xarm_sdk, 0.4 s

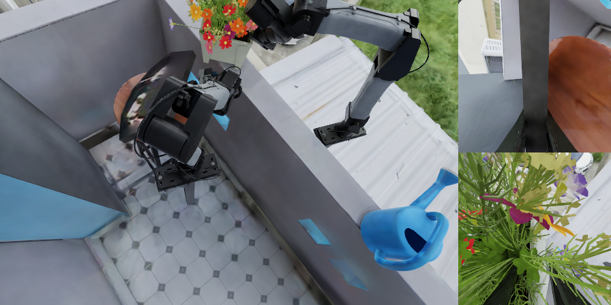R 325 17 245, 73 0 -68, -38 -83 -41, 43. L 247 280 106, 68 59 -44, -22 -40 -89, 26. Camera -199 342 769, 28 -23 -93, -30 -94 15
right.set_servo_cartesian([325.3, 16.9, 245.3, -148.6, -37.2, -45.0])
right.set_gripper_position(397)
left.set_servo_cartesian([246.7, 280.0, 105.7, -116.2, -8.2, -44.9])
left.set_gripper_position(241)

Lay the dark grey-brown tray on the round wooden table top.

right.set_servo_cartesian([325.4, 17.0, 245.1, -148.6, -37.2, -44.9])
right.set_gripper_position(403)
left.set_servo_cartesian([244.9, 283.0, 104.1, -115.5, -7.5, -44.7])
left.set_gripper_position(0)
